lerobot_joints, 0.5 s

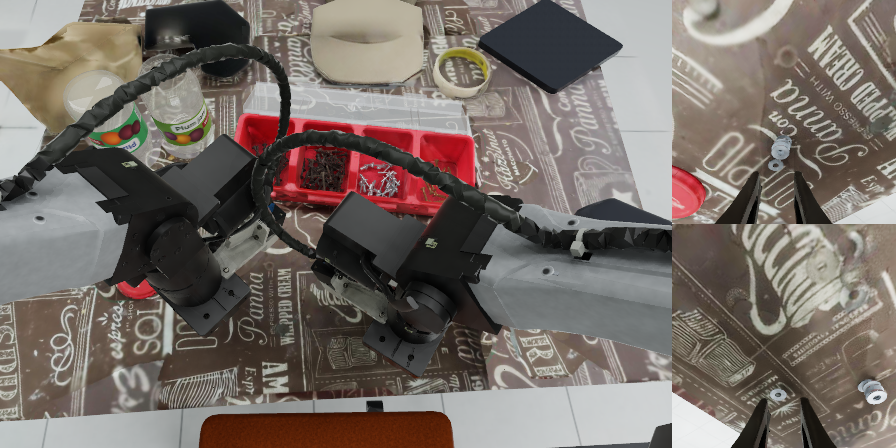R joints 53 97 53 -46 0 -2, 166 -94 21, 1 0 -100, 81 -58 1, 24. L joints -42 98 56 -47 0 3, 211 121 27, 2 -1 -100, -71 -70 0, 26. Camera 54 0 559, 43 -4 -90, -5 -100 2
{"right_j1.pos": 52.5, "right_j2.pos": 97.3, "right_j3.pos": 53.5, "right_j4.pos": -46.0, "right_j5.pos": 0.3, "right_j6.pos": -1.8, "right_grip.pos": 26, "left_j1.pos": -41.9, "left_j2.pos": 97.6, "left_j3.pos": 55.8, "left_j4.pos": -46.9, "left_j5.pos": -0.2, "left_j6.pos": 3.1, "left_grip.pos": 28}

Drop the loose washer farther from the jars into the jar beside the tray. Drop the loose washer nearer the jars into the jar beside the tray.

{"right_j1.pos": 53.1, "right_j2.pos": 97.4, "right_j3.pos": 53.6, "right_j4.pos": -45.2, "right_j5.pos": -0.1, "right_j6.pos": -1.8, "right_grip.pos": 26, "left_j1.pos": -41.7, "left_j2.pos": 98.5, "left_j3.pos": 55.4, "left_j4.pos": -46.1, "left_j5.pos": -0.6, "left_j6.pos": 3.8, "left_grip.pos": 30}
